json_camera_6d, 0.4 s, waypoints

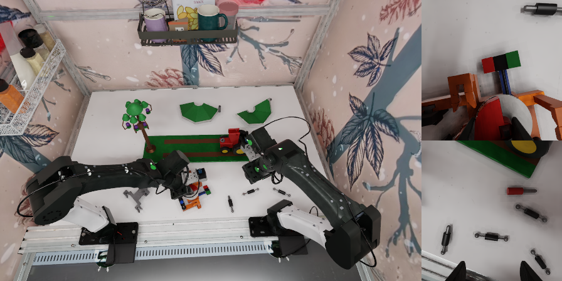R 156 119 834, -13 35 93, 89 -37 27, 53. L -80 186 883, 47 40 79, 23 80 -55, 35. Camera 893, 0 -55 -83
{"right": {"position": [0.156, 0.119, 0.834], "rotation": [-0.440, -0.860, 0.258, 0.888, -0.375, 0.265], "gripper": 0.053}, "left": {"position": [-0.080, 0.186, 0.883], "rotation": [0.854, -0.436, -0.286, 0.226, 0.804, -0.549], "gripper": 0.035}}

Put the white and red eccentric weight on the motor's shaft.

{"right": {"position": [0.156, 0.120, 0.834], "rotation": [-0.440, -0.860, 0.259, 0.888, -0.375, 0.265], "gripper": 0.053}, "left": {"position": [-0.081, 0.188, 0.886], "rotation": [0.851, -0.434, -0.297, 0.226, 0.812, -0.538], "gripper": 0.024}}
